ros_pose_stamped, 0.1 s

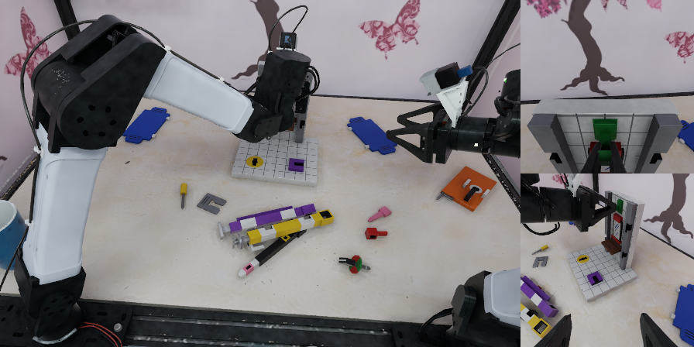R 318 -233 193, 52 79 -31, 84 -55 0, 59. L 468 -22 192, 98 -7 -18, -7 -100 -1, 10. Camera -193 5 543, 72 2 -69, 5 -100 3
right_pose: {position: {x: 0.3175, y: -0.2327, z: 0.1926}, orientation: {x: -0.713, y: -0.385, z: -0.517, w: 0.278}}
right_gripper: {position: 0.0587}
left_pose: {position: {x: 0.4685, y: -0.0219, z: 0.1925}, orientation: {x: 0.766, y: -0.031, z: 0.641, w: 0.020}}
left_gripper: {position: 0.0100}

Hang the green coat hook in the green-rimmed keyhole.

right_pose: {position: {x: 0.3175, y: -0.2327, z: 0.1926}, orientation: {x: -0.712, y: -0.385, z: -0.517, w: 0.277}}
right_gripper: {position: 0.0593}
left_pose: {position: {x: 0.4685, y: -0.0211, z: 0.1907}, orientation: {x: 0.768, y: -0.033, z: 0.639, w: 0.020}}
left_gripper: {position: 0.0082}
